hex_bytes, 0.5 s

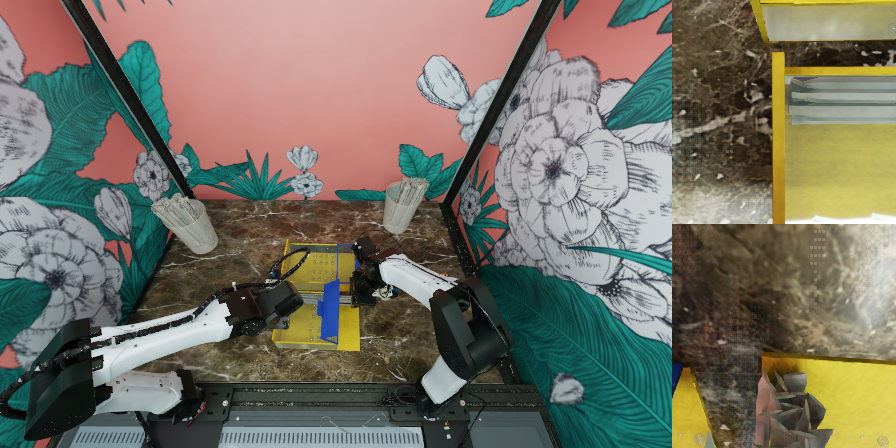R 60 753 316, -32 95 -1, 4 0 -100, 39. L -163 716 259, 1 91 41, 100 0 -4, 4. Camera 799, 1 77 64, 100 -1 0

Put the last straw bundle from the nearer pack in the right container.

8067FF8917FC7FE801960800800800800800800FD1
